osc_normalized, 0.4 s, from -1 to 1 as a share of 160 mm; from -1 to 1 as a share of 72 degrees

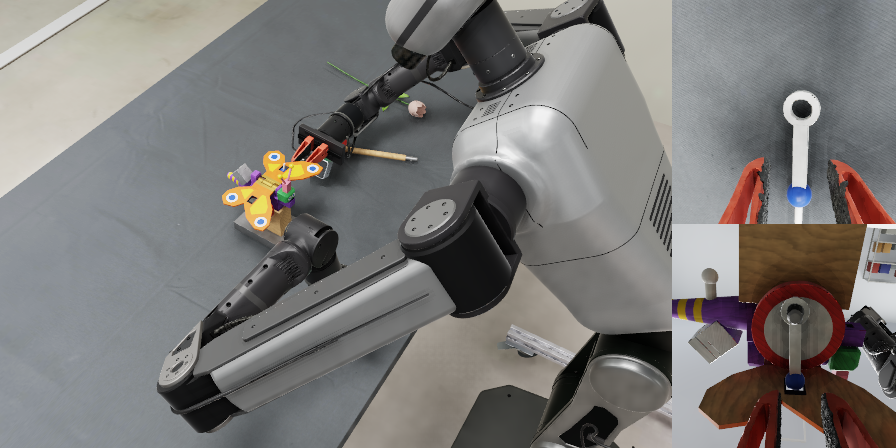R 432 -98 111, 6 100 0, -99 6 -9, 18. L 214 129 28, -10 -17 -98, 21 96 -19, 25. Camera -115 694 983, 34 -58 -74, -86 -50 0

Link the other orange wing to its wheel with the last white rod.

[0.000, 0.000, 0.000, 0.000, 0.000, 0.000, 0.62, -0.005, -0.001, -0.019, 0.000, 0.000, 0.000, 0.47]
